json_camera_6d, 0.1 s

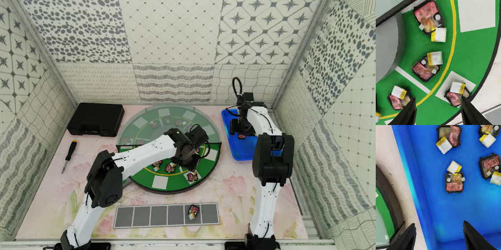R 246 41 987, 1 41 91, 100 8 -5, 60. L -1 168 878, 10 46 88, 89 35 -28, 56. Camera 874, 1 -63 -77
{"right": {"position": [0.246, 0.041, 0.987], "rotation": [0.092, -0.907, 0.412, 0.996, 0.079, -0.047], "gripper": 0.060}, "left": {"position": [-0.001, 0.168, 0.878], "rotation": [0.442, -0.815, 0.375, 0.892, 0.355, -0.281], "gripper": 0.056}}

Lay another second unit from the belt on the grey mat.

{"right": {"position": [0.260, 0.035, 1.016], "rotation": [0.106, -0.903, 0.417, 0.994, 0.091, -0.057], "gripper": 0.061}, "left": {"position": [0.003, 0.153, 0.893], "rotation": [0.452, -0.821, 0.350, 0.887, 0.369, -0.278], "gripper": 0.056}}
